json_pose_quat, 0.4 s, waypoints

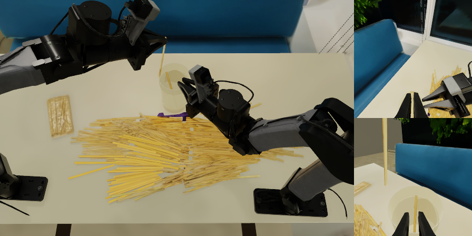R 281 -84 169, 72 69 -10, 69 -72 -1, 15. L 295 -27 324, 51 -79 -34, -84 -55 0, 5. Camera -176 -89 850, 45 2 -89, 5 -100 0
{"right": {"position": [0.281, -0.084, 0.169], "rotation": [0.254, -0.690, -0.274, -0.620], "gripper": 0.015}, "left": {"position": [0.295, -0.027, 0.324], "rotation": [0.275, 0.720, -0.389, 0.504], "gripper": 0.005}}

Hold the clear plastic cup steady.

{"right": {"position": [0.281, -0.085, 0.164], "rotation": [0.247, -0.699, -0.279, -0.610], "gripper": 0.014}, "left": {"position": [0.323, -0.066, 0.304], "rotation": [0.279, 0.715, -0.383, 0.513], "gripper": 0.001}}
